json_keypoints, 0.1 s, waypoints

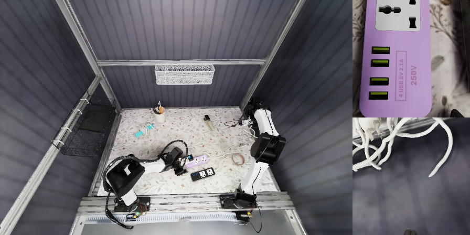R 427 -534 181, 8 -63 -77, 97 -13 21, 0. L 205 -8 16, 10 -58 -81, -97 -24 4, 67. Camera -86 49 912, 63 -1 -78, -2 -100 -1
{"right": {"points": [417.0, -457.9, 273.3, 416.9, -532.2, 178.6, 436.3, -534.9, 182.8]}, "left": {"points": [192.8, 61.8, 113.0, 163.0, -18.4, 18.2, 247.7, 2.1, 14.4]}}

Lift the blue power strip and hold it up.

{"right": {"points": [406.1, -425.0, 310.1, 397.2, -489.7, 207.2, 437.2, -497.5, 217.3]}, "left": {"points": [190.6, 81.6, 181.7, 159.2, -6.1, 90.9, 256.5, 17.7, 89.6]}}
